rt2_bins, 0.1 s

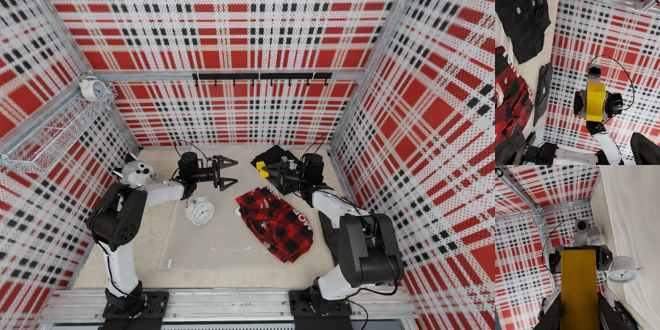R 399 -137 225, 40 91 -15, -20 -8 -98, 29. L 421 -18 194, 16 -98 -9, 22 -5 97, 93. Camera -48 -67 793, 65 0 -76, -1 -100 -1

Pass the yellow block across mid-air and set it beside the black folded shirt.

0 133 119 125 117 126 126 255 128 139 125 135 125 123 0
